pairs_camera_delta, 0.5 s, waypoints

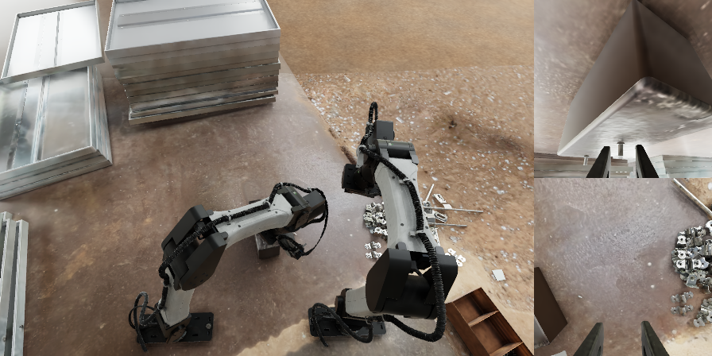R 238 29 779, -4 30 95, 98 20 -2, 29. L -2 147 848, -32 24 91, -71 58 -40, 20. Camera 881, 0 -57 -82

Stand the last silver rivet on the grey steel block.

R: position x=-26 y=-6 z=+36 rotation rx=+14.9 ry=-2.4 rz=-7.2 grip=+1 | L: position x=-52 y=-44 z=-54 rotation rx=+2.1 ry=-0.3 rz=-10.3 grip=+10
